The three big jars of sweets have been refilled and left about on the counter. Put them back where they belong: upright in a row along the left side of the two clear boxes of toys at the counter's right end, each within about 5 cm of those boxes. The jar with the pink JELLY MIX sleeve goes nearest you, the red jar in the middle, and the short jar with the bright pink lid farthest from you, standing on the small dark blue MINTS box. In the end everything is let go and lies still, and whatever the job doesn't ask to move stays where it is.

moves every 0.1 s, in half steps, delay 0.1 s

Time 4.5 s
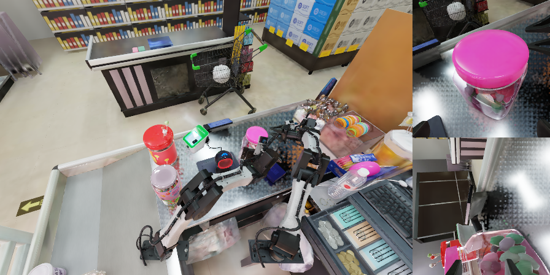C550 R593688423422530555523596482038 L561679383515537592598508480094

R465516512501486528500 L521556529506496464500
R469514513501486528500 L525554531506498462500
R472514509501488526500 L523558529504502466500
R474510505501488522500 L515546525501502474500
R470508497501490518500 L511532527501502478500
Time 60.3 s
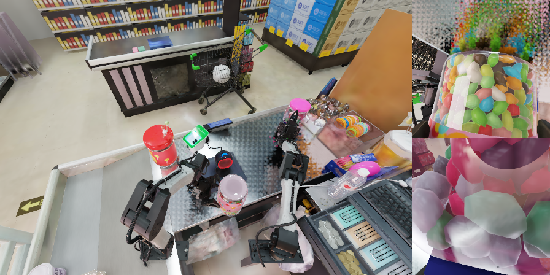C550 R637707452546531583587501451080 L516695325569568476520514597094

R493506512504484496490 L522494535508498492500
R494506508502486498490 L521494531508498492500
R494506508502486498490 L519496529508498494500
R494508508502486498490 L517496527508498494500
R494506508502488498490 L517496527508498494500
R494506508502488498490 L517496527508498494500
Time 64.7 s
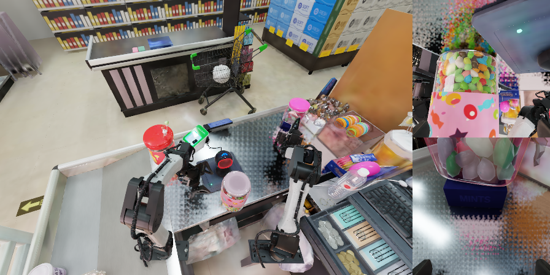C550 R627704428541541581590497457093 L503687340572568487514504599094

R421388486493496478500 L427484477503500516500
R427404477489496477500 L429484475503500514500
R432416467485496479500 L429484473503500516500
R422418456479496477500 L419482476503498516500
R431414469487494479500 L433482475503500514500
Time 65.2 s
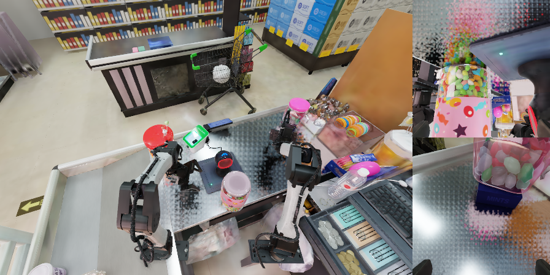C550 R613694423542548577591481462093 L488686343567574496507499600094

R427408469487492479500 L437484473501502512500
R426412462485490479500 L437484471501502512500
R420416452481490477500 L427482475501498512500
R430422461487490481500 L441484471500500510500
R430422461487488481500 L445486469500502510500
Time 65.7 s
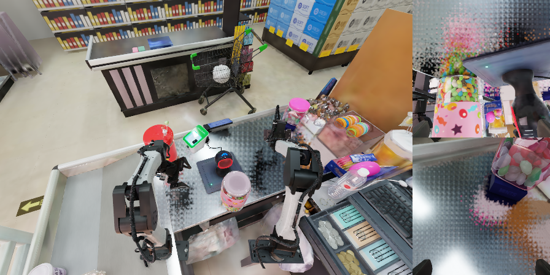C550 R601687419542554573591470470093 L477685346564577503503494600094

R430424455485488481500 L447486469500502508500
R422422446481486479500 L437484473502500508500
R432426455487488481500 L451486472498502508500
R430424455487486481500 L453488470498502506500
R432426451485486481500 L453490472498502506500
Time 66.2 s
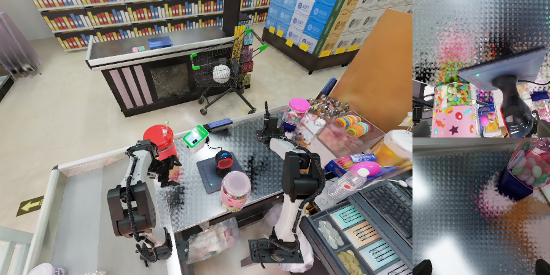C550 R589681412540560569590459483093 L467683348561579510500487599094

R424420446483484479500 L443492473498500504500
R436416459491486484500 L455496472494502504500
R436404461495484484500 L461498472494504502500
R436400459495482484500 L459502472494504500500
R426396450493480482500 L451500476496500500500
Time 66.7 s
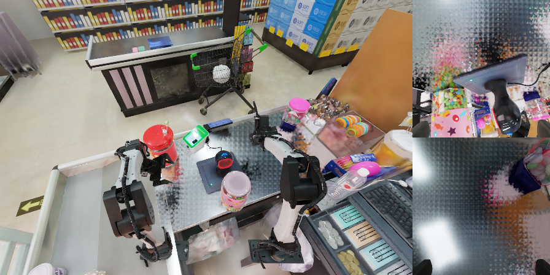C550 R577678405539568562587451498093 L457681350558579517497481598094

R436402461497482484500 L463498474
R436406457497482484500 L467498476496502498500
R438410451495482484500 L465498478496504496500
R429408443493480484500 L457498480498502494500
R440412453497482486500 L469498479496502494500
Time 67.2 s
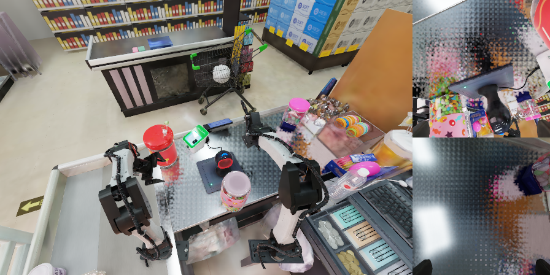C550 R565671398537572559582445514093 L447681352556579524494476597094

R440410449497482486500 L475494479498504492500
R443414443495480486500 L477492481500504490500
R433414437493478484500 L467492486505502488500
R445420445497480486500 L479494483503502488500
R445422441499480486500 L481492485503504488500
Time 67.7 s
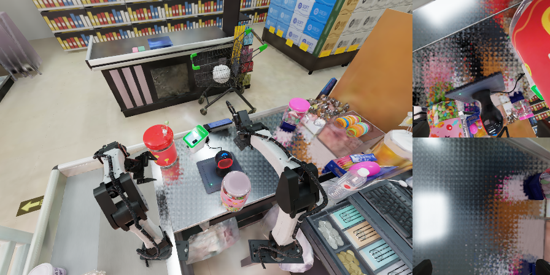C550 R552665391534575557576442531093 L437681355555578529492470595094

R447424435497480486500 L480490489505504486500
R435422431495476484500 L470490495509502486500
R447424441499480488500 L481494487505502486500
R449434440499480486500 L484492489507504486500
R451446434495480484500 L484490495509506486500
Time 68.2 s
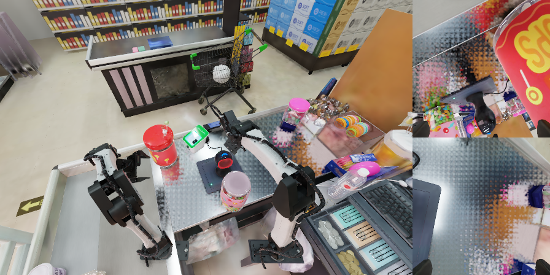C550 R539660382532577555567440545093 L428681357556575536491463592094

R439448427495476482500 L474490501511506486500
R449450440497480484500 L484492495507504486500
R453462440497480484500 L486492497509506486500
R455474440495482480500 L488490501511506486500
R443484433493478478500 L478490509515506489500
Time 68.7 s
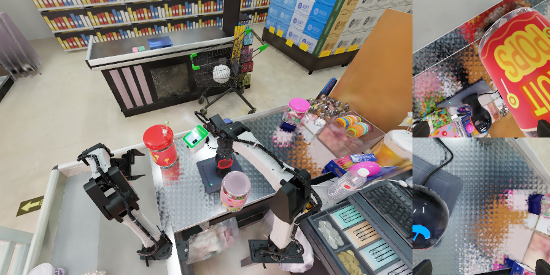C550 R528656373530578555555439557093 L421681362557571542492455589094

R453484446495482482500 L486492501509506488500
R457494444495484482500 L490494506509508488500
R461500442495484480500 L489492512511510488500
R451506434495482478500 L485494519513510489500
R457500444497484482500 L492496508511508488500
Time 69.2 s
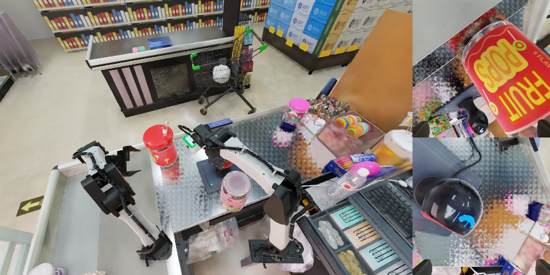C550 R517658363531579553540439568093 L414681368558567547495445584094

R465506444499484480500 L495498512511508488500
R471510443499484478500 L497496518510510490500
R467518434499482474500 L491496530514512493500
R475520441497484476500 L499498518508510492500
R485534439495486474500 L507502520508512492500
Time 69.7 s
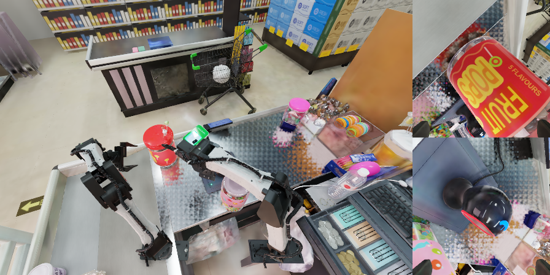C550 R505664351532578554523439576093 L408681377558563552501436577094

R495538438495486472500 L511504529510514492500
R493544430498484468500 L510506543512516495500
R493532438497484472500 L517506531508514492500
R501534438499486472500 L521508531508516494500
R513536439499486470500 L522508535510516496500
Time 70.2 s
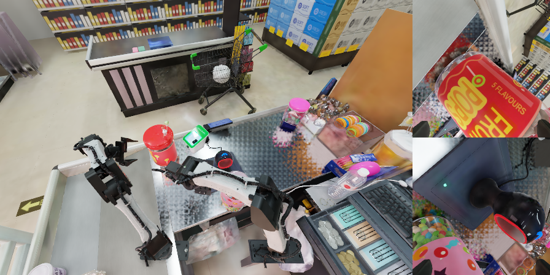C550 R501673341536577553509441580093 L406683385559561553507430571094

R517546431498484466500 L522512547512518499500
R511534442499486470500 L524512533508516494500
R521532445499486470500 L528516535508516496500
R531530447501488470500 L532516534508516496500
R539530446502486468500 L532516536510516498500
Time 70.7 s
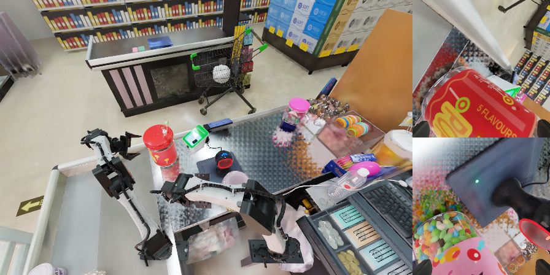C550 R501684331543574552494444583093 L407685396561559554517425564094

R530526449501486472500 L532516534510516498500
R524512465503490478500 L525514521506512496500
R527506481505492484500 L524514505504508496500
R531504489505494488500 L524516493502506494500
R532504494504494490500 L529518487500506494500
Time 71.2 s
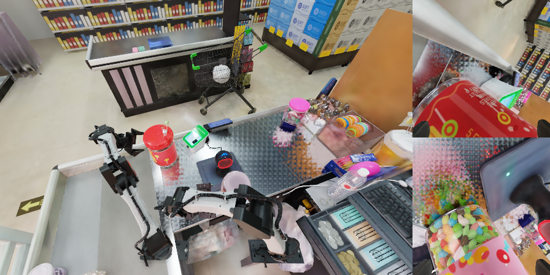C550 R506691324550569552484448584093 L411689402563557552522422559094

R524498497506494496500 L529494489504506498500
R518492501508494498500 L524474493510504500500
R518488501508492498500 L524462491510504502500
R518484501508492500500 L522458491510502502500
R518484501508492500500 L520458491510502500500
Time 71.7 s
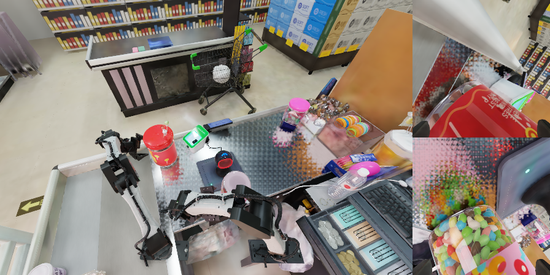C550 R510695323552568552482450584093 L415696401565558550521423561094

R514478503508492500500 L518462491508502500500
R508470502508492502500 L514464491506502498500
R506466504508492502500 L512464491
R508466502508492502500 L513462489
R508466502506492500500 L513462489
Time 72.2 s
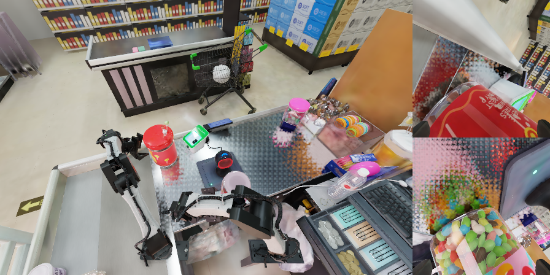C550 R510697323552568552481449584093 L416696402564557551523422559094

R508466502506494500500 L513462489
R508466502506494500500 L513462489
R508466502506494500500 L513462489
R508466502506494500500 L513462489
R508466502506494500500 L513462489
R508466502506494500500 L513466489
R508466502506494500500 L508474490
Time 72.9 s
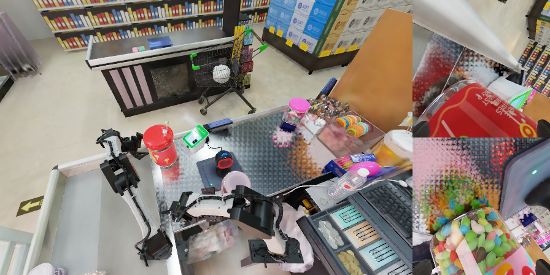C550 R511697323552568552481449584093 L416693402564557552523421557094

R508470500506494500500 L508488490
R508480498504494498500 L508494490
R510490496500496494500 L506496490
R508498496500498492500 L506494492
R506498496500498494500 L506494492
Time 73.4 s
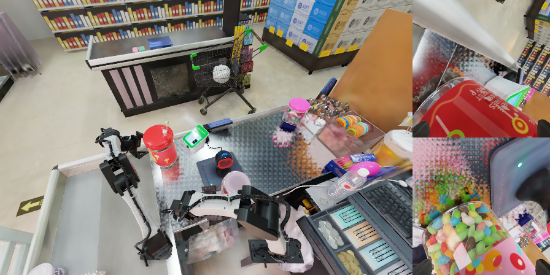C550 R511693324549567555481446582093 L416692401564556552523421557094

R506498496498498494500 L506494492
R506498496498498494500 L506494492
R506498494498498494500 L506494492
R506498494498498494500 L506494492
R506498494498498494500 L506494492
R506498494498498494500 L504494492
R506498494498498494500 L504496494
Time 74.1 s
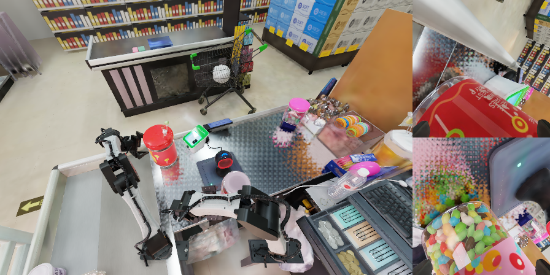C550 R511693324549567556481446582093 L416691401565556552523421557094

R506498494498498494500 L504496494
R508498496 L504496494
R508498496 L502496494
R506500498 L502496494
R506500498 L502496494
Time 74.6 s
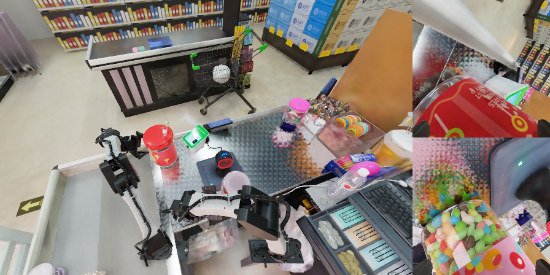C550 R511693324549567555481446582093 L417691401565556552523421557094

R506500498 L502496494
R520510501 L519504489
R534520504 L535512484
R544518506498498496500 L545512484498504500500
R539512512500496500500 L540506498502506500500
R545506516496494500500 L544502498500512500500
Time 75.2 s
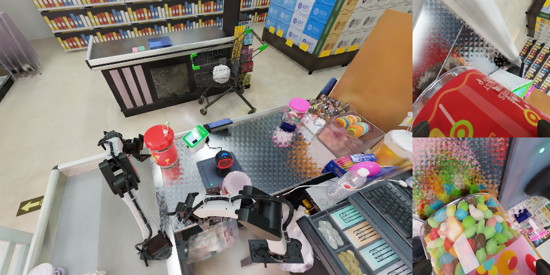C550 R517695323552565556475449582093 L421693397566556550521422559094

R555502515492490496500 L550502494496516498500
R567502519486486491500 L557500487494520498500
R573502523482482489500 L561498479492524496500
R555502523486484491500 L551496480492522498500
R555504527486488491500 L549496478492524500500
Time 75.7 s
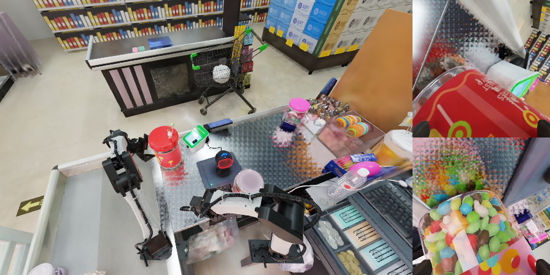C550 R533694326553566553467458585093 L429692396571556543525423558094

R557506531486490491500 L547500476492524500500
R557508533488492493500 L545506474492522500500
R562506537490496494500 L550512468488524499500
R560506541492498496500 L552514464488526499500
R552506541494500496500 L548514466488526501500
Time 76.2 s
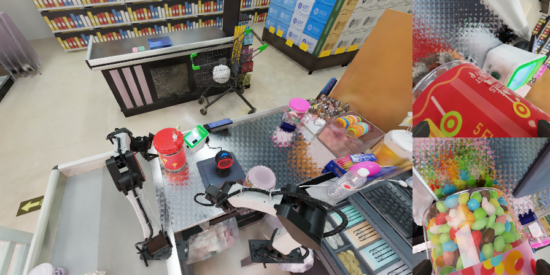C550 R546694330556567549464467587093 L436689393575556536531423556094

R556504545496502496500 L550516460486528501500
R558504551496502498500 L552518454486530503500
R552504549498502500500 L548522454486528503500
R553502555500502500500 L551522446484530505500
R553502559502502500500 L553522436482530505500
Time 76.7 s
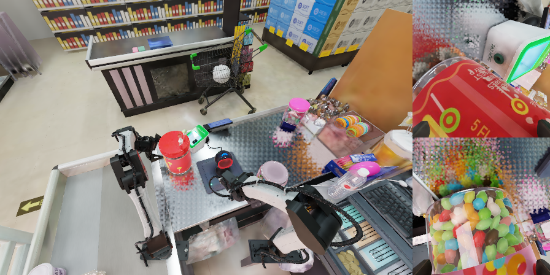C550 R561694337562568540468474591093 L444689389579557524539424551094

R549502556504502500500 L549522432480528505500
R553502561504504500500 L550518422478530507500
R553500565504504502500 L550514416480532509500
R549500562506504502500 L546510418482530509500
R551500568506504502500 L546510410480532509500
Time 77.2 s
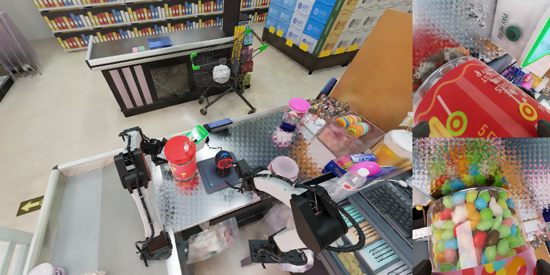C550 R575694344566567533475478594093 L453691380581558510547427549094

R551500574506502502500 L547510404480532509500
R546500576508502502500 L542510408480530509500
R550500580510504504500 L545508400477532511500
R552498587510504504500 L543508396477532511500
R548498586512504505500 L537508400477528511500
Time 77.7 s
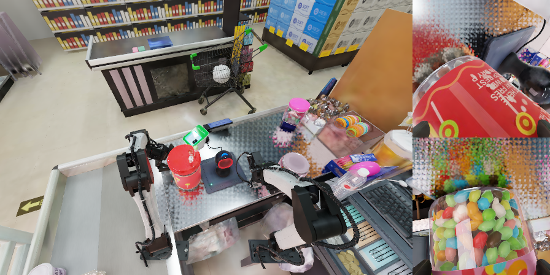C550 R587694349569567527479483596094 L461691368579561498555430546094

R552498589512504507500 L533508395477528511500
R554498589514504507500 L529508393477526513500
R550498586514502507500 L523510399477524513500
R556498587514504505500 L521510397477522515500
R560500589514504505500 L519510395475520515500
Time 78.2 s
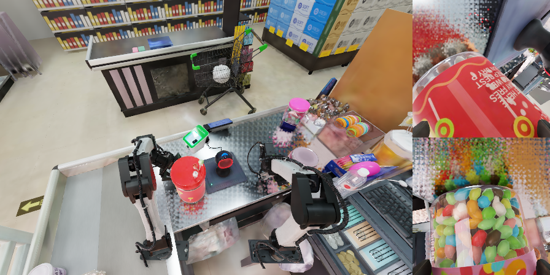C550 R599694357572566521485485598094 L468690353576563485562435545094

R556500587514504505500 L515512401475518515500
R562500587516504505500 L513512400471512519500
R566500585516506505500 L511512398469506523500
R562500583516504505500 L507514402467502522500
R568502583516506505500 L502512414463494522500
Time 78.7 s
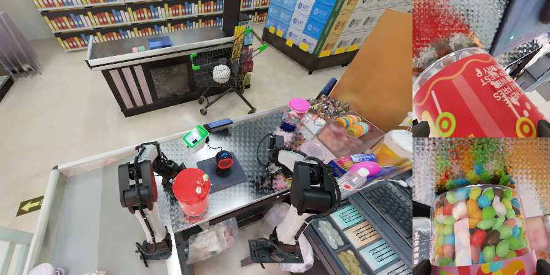C550 R613694367573566514493487599094 L474690335572565476567444548094

R570504581514506503500 L495514428461486524500
R566504577514506503500 L493514438461484522500
R571506575512506503500 L493514446461480522500
R573508572510508502500 L490516451459476520500
R569510567508506502500 L490516455461476518500
